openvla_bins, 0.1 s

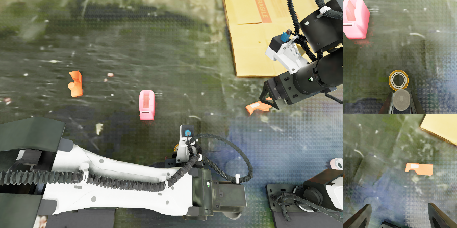R 266 -53 470, -12 16 98, 91 -37 17, 78. L 36 111 530, 1 -29 96, 100 0 0, 22. Camera 595, 0 -45 -89

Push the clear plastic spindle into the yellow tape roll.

128 128 128 128 128 128 212 128 127 130 128 128 129 0
